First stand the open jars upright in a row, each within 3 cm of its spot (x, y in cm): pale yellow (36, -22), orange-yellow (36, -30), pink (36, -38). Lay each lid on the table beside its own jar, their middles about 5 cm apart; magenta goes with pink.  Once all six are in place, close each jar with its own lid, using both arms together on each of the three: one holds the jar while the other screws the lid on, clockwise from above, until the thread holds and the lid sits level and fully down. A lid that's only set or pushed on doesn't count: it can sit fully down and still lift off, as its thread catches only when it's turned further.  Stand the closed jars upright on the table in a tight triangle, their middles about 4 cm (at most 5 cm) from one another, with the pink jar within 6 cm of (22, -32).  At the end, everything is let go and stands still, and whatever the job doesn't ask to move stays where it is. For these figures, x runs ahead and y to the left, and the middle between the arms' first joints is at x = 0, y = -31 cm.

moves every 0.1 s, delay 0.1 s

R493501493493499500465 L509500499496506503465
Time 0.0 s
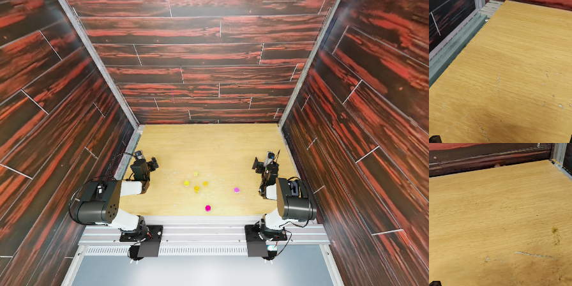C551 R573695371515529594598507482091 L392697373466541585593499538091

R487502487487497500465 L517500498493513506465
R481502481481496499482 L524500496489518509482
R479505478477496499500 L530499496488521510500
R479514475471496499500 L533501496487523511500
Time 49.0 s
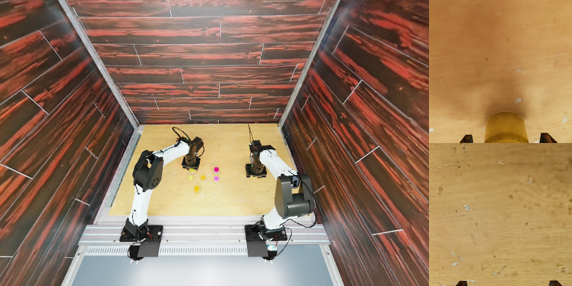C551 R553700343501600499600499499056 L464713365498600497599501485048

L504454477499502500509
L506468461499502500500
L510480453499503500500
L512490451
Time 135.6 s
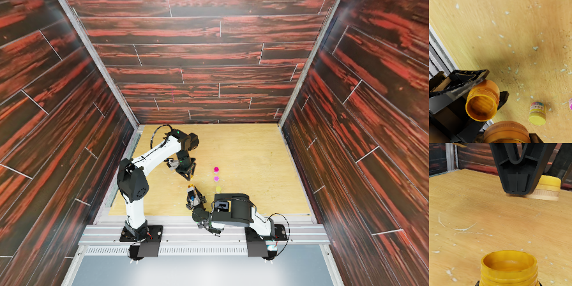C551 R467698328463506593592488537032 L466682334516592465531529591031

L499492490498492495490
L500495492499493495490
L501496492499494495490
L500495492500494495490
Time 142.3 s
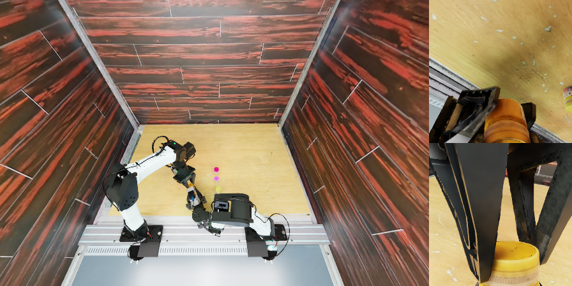C551 R467698328463506593592488537031 L467690327525590465565511575031

R498491501500500505490 L503510498
R497488501501500506490 L503512497
R497489501501500506490 L502510498504517494490
R497488501501500506490 L502508498509534488490
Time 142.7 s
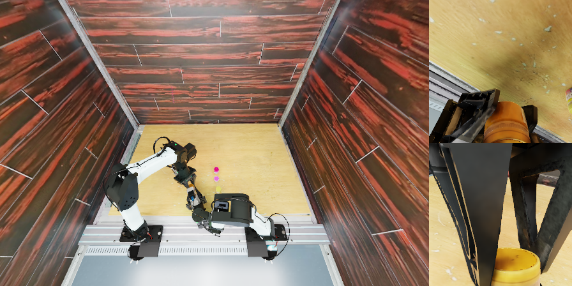C551 R467699328464507593592487537031 L467691326524591466568509573031

R496487500501500507490 L501507498513548483490
R496486500501499508490 L501506498514555480490
R495485500501499508490 L501506498515559479490
R495485500501499508490 L501505498516561478490
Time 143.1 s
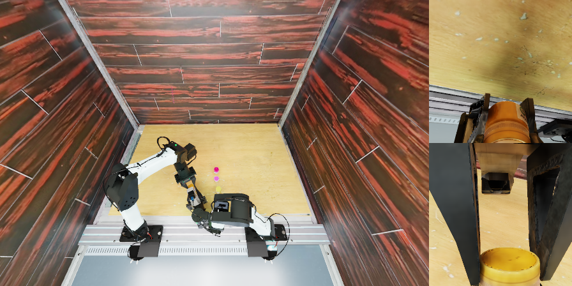C551 R467699328464507593592486536031 L467692326525591466590491542031

R494485500501499508490 L500505498517563478490
R494485500501498508490 L500505498517564478490
R493485499501498508490 L500505498517565478490
R493485499501497508490 L500505497517566478490
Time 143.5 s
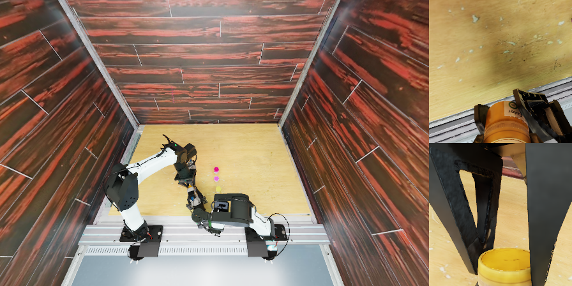C551 R468699328466507594593486534031 L468692326526590466592466479031

R493485499501497508490 L499505498518566478490
R492486499501497508490 L499505498518566478490
R492486500501497508490 L499505498518567477490
R490486499500496510490 L498506497520572477490
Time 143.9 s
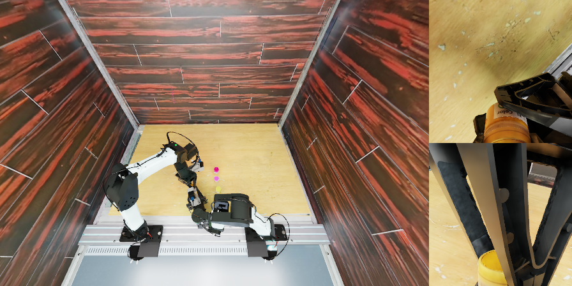C551 R469699329468507595593483532032 L469691326528590465561456434031

R489486498499495511490 L497506498521574476490
R489486498499495512490 L496507499522574476490
R489486498499494512490 L496507500522573476490
R489486498499494512490 L496507501522573476490
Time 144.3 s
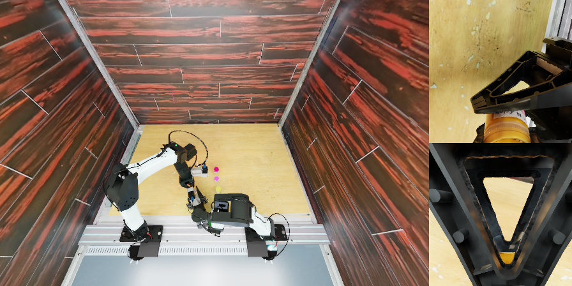C551 R469699329469507595593483532031 L469691325528589464511460409031

R489486497499494512490 L495507501518556483490
R489486497499494512490 L495507502513540490490
R489489497499494510490 L494506503509523496490
R490492496499494509490 L493504503506513500490
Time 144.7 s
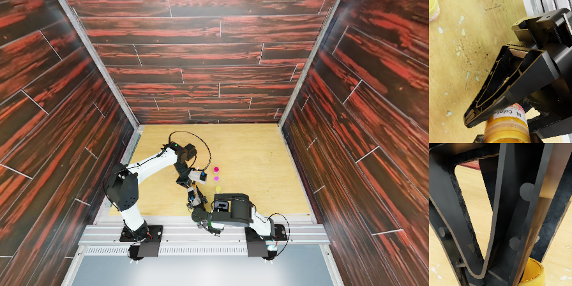C551 R469699329469507595593483532031 L469691325529589464467474410031

R490494496499494507490 L493502504503506503490
R491497496498494506490 L493501505502502504490
R491497496498494506490 L493501505502502504490
R492498497498495505490 L493501505502502504490
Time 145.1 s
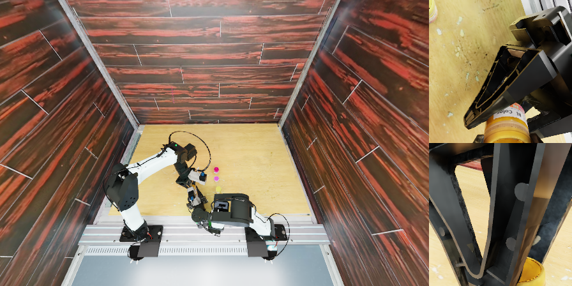C551 R469699329468507595593483532030 L469691325528589464467473409031

R493497497499495505490 L494501505503503503490
R494497498499496504490 L494501505503503503490
R494497497499496504490 L495501505503504503490
R494497497499496504490 L495501505503504503490
R494497498499496504490 L495501505503504502490
R495497498499496504490 L495501505503504502490
R495498498499496504490 L495501505503504502490
R495498497499496504490 L495501505503504502490
R495498497499496504490 L495501505503504502490
R495498497499496504490 L495501505503504502490
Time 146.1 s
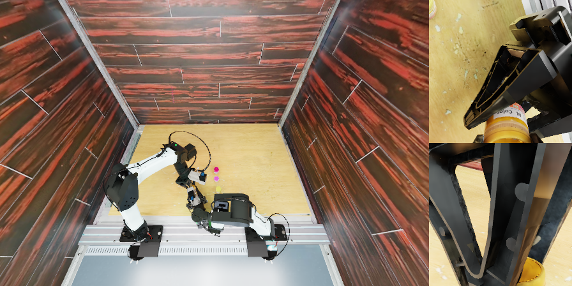C551 R468699329467507594593484533030 L469691325527589463468472409031

R495498498499496504490 L496501505503504502490
R495498498499496504490 L496501504503504502490
R496499497499496503490 L496502503503503501490
R496499497499496503490 L496502503503503501490
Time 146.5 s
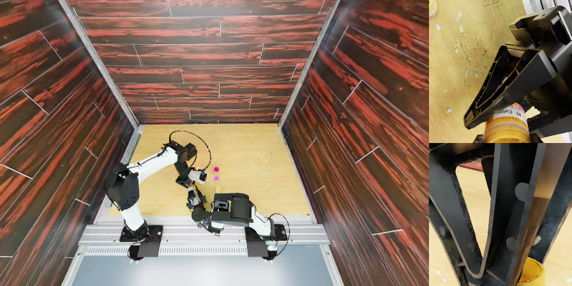C551 R468698329467507594593485533030 L469691325526589463468472409031

R496499497499496503490 L496502503503503501490
R496499497499496503490 L497502502503504501490
R496499497499497503490 L497502502503504501490
R496499497499497503490 L497502502503503501490
R496499497499497503490 L496502503503503501490
R496499497499497503490 L496502503503503501490
R496499497499497503490 L497502503503503501490
R496499497499497503490 L497502503503503501490
R499506496499497499490 L495496505502500502490
R501512496498497495490 L494490508501497503490
R502513496499498494490 L495490507501497502490
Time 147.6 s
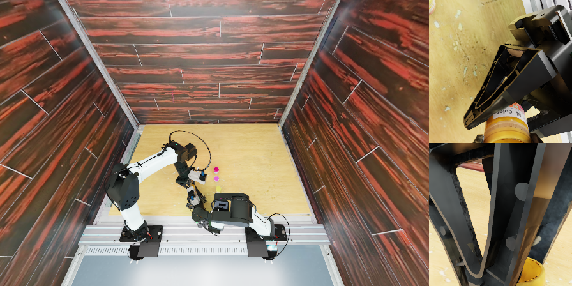C551 R467698329466506594593487535030 L468690325525589463469471409031

R504518496498499491490 L496489508502498501490
R506522496499499488490 L496489508503498500490
R507523496499499487490 L496489508503499499490
R508524496499500486490 L497489509503499499490
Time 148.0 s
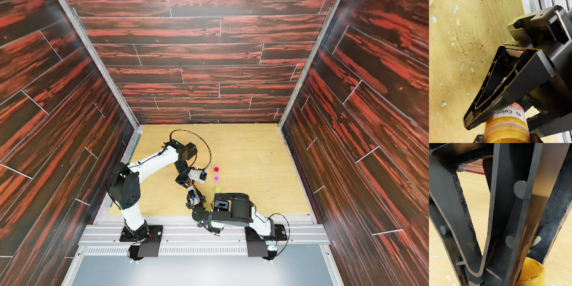C551 R466697329464505593593491537030 L468689325523590462471469409031

R508522496499500487490 L498491508503499498490
R507520497499500488490 L498493508504499498490
R507517497499500489490 L498494507504499498490
R506514497499500491490 L499495507504499498490
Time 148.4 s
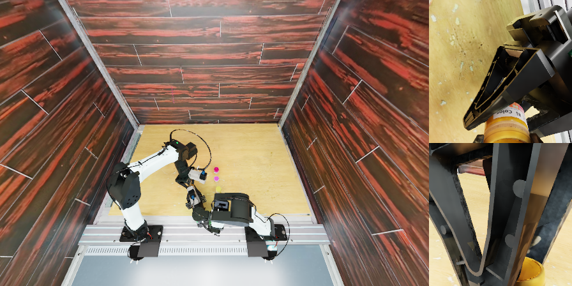C551 R466697329463505593593491537030 L468689325522590461472468410031

R505512498500501492490 L499496507504499498490
R505511498500501492490 L499496507504499498490
R505512498500501492490 L499496507504499498490
R505512498500501492490 L499496507504499498490
R505512498500501492490 L499496507504499498490
R505512498500501492490 L499496507504499498490
R505512498500501492490 L499496506504499498490
R505511498500501492490 L499496506504499498490
R505511498500501492490 L499497506503499498490
R505511498500501492490 L499497506503499498490
R505511498500501492490 L499497506503499498490
R505511498500501492490 L499497506503499498490
R505511498500501492490 L499497506503499498490
R505511498500501492490 L499497506503499498490
R505511498500501492490 L499497506503499498490
R504508498500501494533 L499497506503499498490
R503504499500501496533 L499496506503499498490
R503503500500501496521 L502496503501497498490
R502500503501503497500 L509498493497497498490
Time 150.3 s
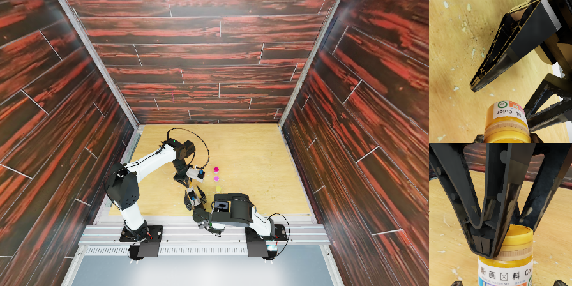C551 R466698327461506592591491540062 L464689329521593468470475408031

R503500504501503497500 L507501501495498498490
R504499505501504497500 L504503510496498498490
R504499505501504497500 L501505522499501501490
R504499505501504496500 L498511528500503504490
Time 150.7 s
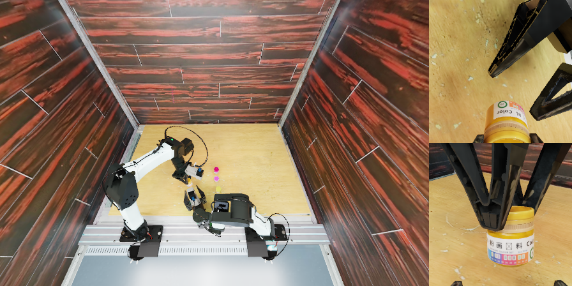C551 R466698327460506591591492540062 L463688335521594474468481407031

R504499505501504496500 L500514521499504505490
R504499505502504496500 L510516513499504505490
R504498505502504497500 L522516508500504505490
R504498505502504497500 L538516502502505505490
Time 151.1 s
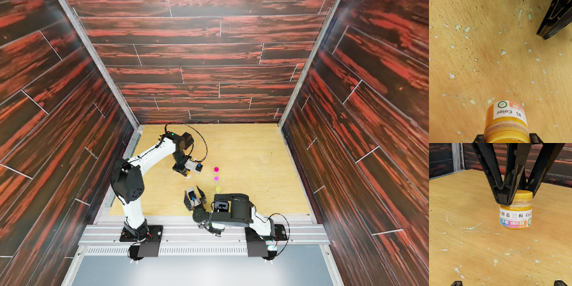C551 R466699327460507591591491540062 L461690346514597482463488408031

R504498505502504497500 L550517495503506505490
R504498505502504497500 L552517488503505505490
R504498505502504497500 L553517486504503505490
R504498505502504497500 L552518486505501506490
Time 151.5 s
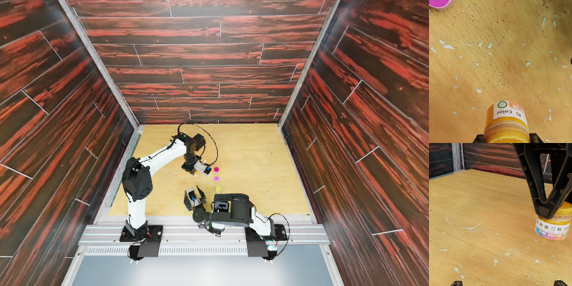C551 R466699327460507592591491540062 L472692348505600492452496412031

R503498504501503498500 L551519486505500506490
R502498503501503499500 L550520484502498504490
R501498503 L547521483498496502490
R501499503 L540524482495494501490
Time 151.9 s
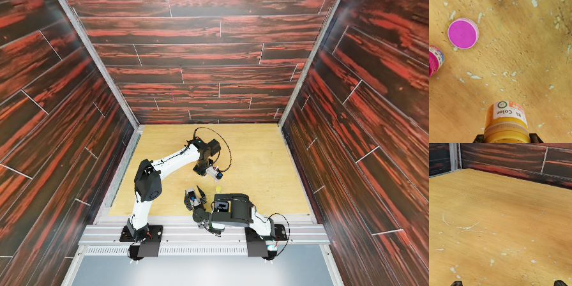C551 R467699328462507592592489539062 L487694348499600505445504417031

R500499503 L533526480493493501490
R500498502 L524531477492493501490
R500499502 L521534477492493500490
R500499503 L517530478492494500490
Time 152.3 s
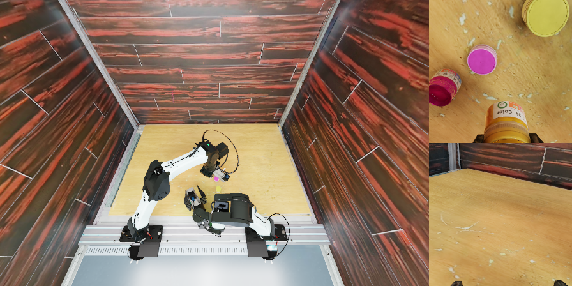C551 R467699328462507592592489538062 L493697347499600507446505416031

R500499503 L515533478491494500490
R500498503 L514535477491495500490
R500499502 L514536476491495500490
R500499502 L513532476491495500490
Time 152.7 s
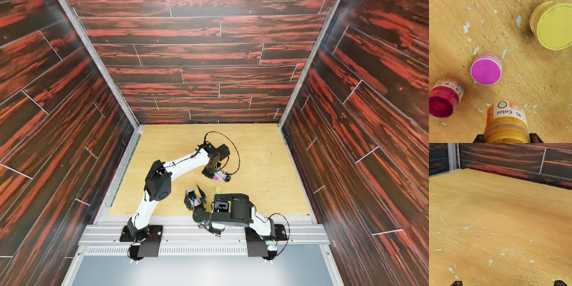C551 R467699328462507592592489538062 L494701347499600508447506416031

R500498502 L515530476491495500490
R500498503 L514529476491495500490
R500499503 L514530475490495500490
R500499503 L514530474490495501490
